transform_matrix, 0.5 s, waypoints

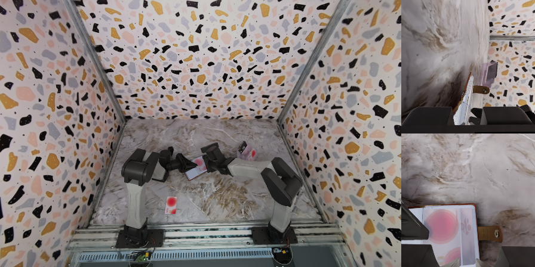R 346 -23 30, 61 30 -73, 43 -90 -2, 23. L 353 56 35, 43 -86 -29, 14 -25 96, 7. Camera -133 61 883, 66 -4 -75, -3 -100 3
right matrix: 0.665 0.426 0.614 0.346 0.299 -0.905 0.304 -0.023 0.685 -0.018 -0.729 0.030; gripper: 0.023
left matrix: 0.894 0.139 0.427 0.353 0.449 -0.251 -0.858 0.056 -0.012 0.958 -0.287 0.035; gripper: 0.007

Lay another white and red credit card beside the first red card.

right matrix: 0.687 0.409 0.600 0.342 0.310 -0.912 0.268 -0.032 0.657 0.002 -0.754 0.021; gripper: 0.024
left matrix: 0.871 0.170 0.461 0.354 0.491 -0.268 -0.829 0.058 -0.017 0.948 -0.317 0.026; gripper: 0.006
